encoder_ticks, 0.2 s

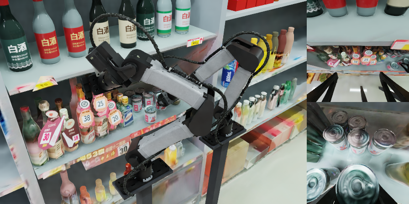R joints 25 73 26 1 9 10, 299 -101 71, 68 14 -72, 19 -98 -1, 51. L joints 43 40 66 -66 34 26, 193 262 325, 84 3 -54, 3 -100 -1, 93. Camera -586 578 777, 69 -49 -54, -58 -81 0
2331,2882,2339,2059,2152,2164,51,2533,2504,2797,1299,2429,2341,93

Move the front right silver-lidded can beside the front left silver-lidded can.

2353,2872,2315,2080,2175,2189,38,2533,2504,2797,1299,2429,2341,93
